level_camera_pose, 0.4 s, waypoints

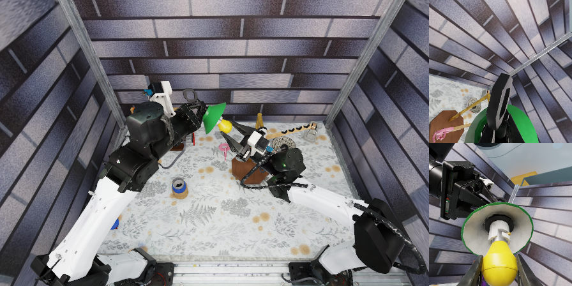R 38 453 418, -78 -51 37, 59 -39 71, 38. L -39 391 441, 54 8 84, 59 -75 -31, 13. Camera 893, 0 78 63, 100 0 0
R510613355422449537559461571038 L490598360554508584559425469013

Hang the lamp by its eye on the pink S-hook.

R510612354421449534554467577054 L490597360555506583559426467000
